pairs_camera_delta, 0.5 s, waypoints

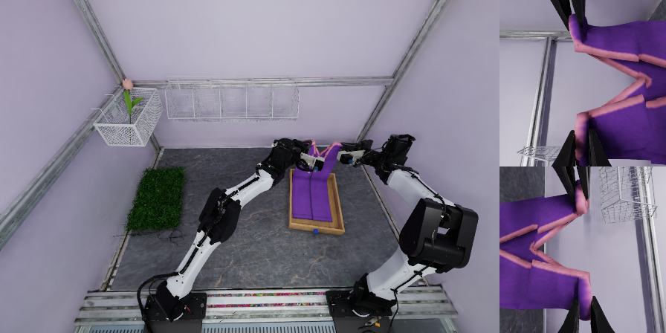R 381 -85 778, -56 -45 70, 4 -86 -52, 12. L 247 -94 795, 74 -48 46, -2 67 74, 11. Camera 790, 0 -64 -77

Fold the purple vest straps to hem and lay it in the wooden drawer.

R: position x=-4 y=+7 z=-11 rotation rx=-2.4 ry=+0.0 rz=+0.0 grip=-12 | L: position x=-3 y=+6 z=-14 rotation rx=-3.3 ry=-0.1 rz=+0.2 grip=-11
